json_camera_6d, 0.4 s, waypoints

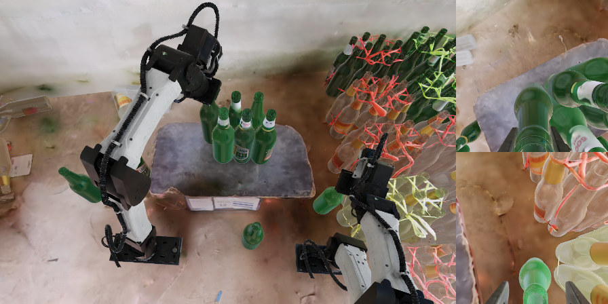R 388 83 859, 20 -20 96, 95 28 -14, 52. L -58 -164 767, 20 3 98, 90 39 -19, 29. Camera 871, 0 -45 -89
{"right": {"position": [0.388, 0.083, 0.859], "rotation": [0.238, -0.940, -0.244, 0.951, 0.276, -0.137], "gripper": 0.052}, "left": {"position": [-0.058, -0.164, 0.767], "rotation": [0.390, -0.919, -0.050, 0.899, 0.392, -0.194], "gripper": 0.029}}

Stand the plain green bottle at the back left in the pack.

{"right": {"position": [0.384, 0.107, 0.885], "rotation": [0.266, -0.960, -0.091, 0.951, 0.277, -0.137], "gripper": 0.052}, "left": {"position": [-0.046, -0.156, 0.774], "rotation": [0.419, -0.908, -0.033, 0.887, 0.416, -0.202], "gripper": 0.000}}
